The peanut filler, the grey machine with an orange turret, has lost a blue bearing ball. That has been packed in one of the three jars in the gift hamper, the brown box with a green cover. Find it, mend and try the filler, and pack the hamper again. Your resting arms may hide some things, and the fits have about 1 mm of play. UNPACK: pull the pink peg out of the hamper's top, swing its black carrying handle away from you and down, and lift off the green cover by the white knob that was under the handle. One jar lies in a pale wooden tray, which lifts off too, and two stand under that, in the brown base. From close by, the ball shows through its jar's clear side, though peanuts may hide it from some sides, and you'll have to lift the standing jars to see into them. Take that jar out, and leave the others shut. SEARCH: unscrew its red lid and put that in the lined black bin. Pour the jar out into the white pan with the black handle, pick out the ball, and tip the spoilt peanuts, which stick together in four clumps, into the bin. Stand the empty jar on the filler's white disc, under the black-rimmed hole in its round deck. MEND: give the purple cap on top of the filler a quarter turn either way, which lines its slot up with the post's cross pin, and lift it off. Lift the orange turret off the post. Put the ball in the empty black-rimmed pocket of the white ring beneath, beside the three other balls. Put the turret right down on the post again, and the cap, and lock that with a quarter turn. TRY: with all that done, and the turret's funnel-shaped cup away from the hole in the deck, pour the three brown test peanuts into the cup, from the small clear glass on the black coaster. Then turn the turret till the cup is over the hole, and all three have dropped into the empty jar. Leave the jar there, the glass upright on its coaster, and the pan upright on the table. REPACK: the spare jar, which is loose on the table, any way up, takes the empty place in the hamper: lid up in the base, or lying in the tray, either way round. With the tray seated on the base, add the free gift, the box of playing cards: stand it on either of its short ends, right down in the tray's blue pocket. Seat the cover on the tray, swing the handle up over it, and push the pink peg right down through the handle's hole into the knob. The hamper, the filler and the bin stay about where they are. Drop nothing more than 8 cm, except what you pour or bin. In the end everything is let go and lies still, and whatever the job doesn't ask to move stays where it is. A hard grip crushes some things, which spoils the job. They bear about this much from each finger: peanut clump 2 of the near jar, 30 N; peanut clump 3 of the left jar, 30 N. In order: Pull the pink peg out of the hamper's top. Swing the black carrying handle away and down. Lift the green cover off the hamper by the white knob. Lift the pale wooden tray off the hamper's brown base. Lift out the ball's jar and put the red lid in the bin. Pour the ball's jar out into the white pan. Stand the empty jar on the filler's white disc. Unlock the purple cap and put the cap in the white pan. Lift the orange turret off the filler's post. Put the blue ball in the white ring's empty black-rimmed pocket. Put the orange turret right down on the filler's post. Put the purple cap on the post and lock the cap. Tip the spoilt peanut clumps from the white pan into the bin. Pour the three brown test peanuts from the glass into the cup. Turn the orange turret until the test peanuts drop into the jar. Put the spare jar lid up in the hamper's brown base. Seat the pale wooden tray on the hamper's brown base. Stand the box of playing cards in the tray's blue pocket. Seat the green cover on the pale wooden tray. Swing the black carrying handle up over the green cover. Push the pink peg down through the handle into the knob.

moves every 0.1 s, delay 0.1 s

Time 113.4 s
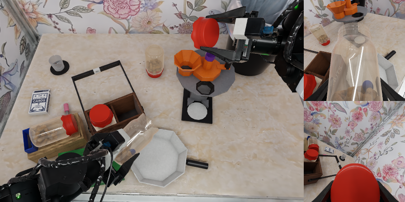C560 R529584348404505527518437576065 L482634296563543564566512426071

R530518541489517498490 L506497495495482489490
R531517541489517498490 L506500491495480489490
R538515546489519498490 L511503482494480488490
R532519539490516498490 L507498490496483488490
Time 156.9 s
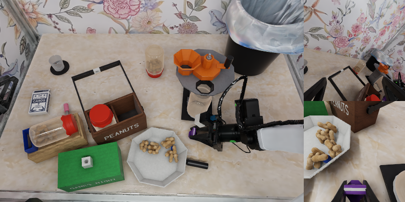C560 R528669320415549517519499598028 L403612336554492584568445451092

R500507495500501497500
R501507495500502497500
R501506496
R501503499
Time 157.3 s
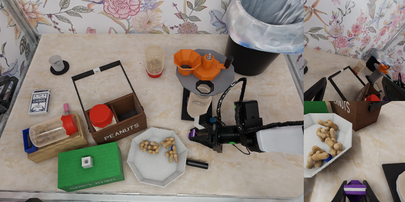C560 R528670319415550517519499598028 L403612336554492584568445451092

hold
hold
hold
hold
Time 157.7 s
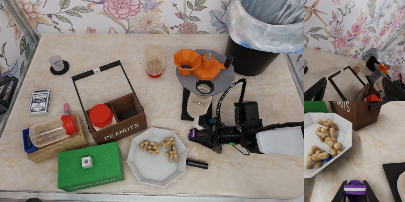C560 R527670319416550518520498598028 L403612336554492584568445451092

hold
hold
hold
hold
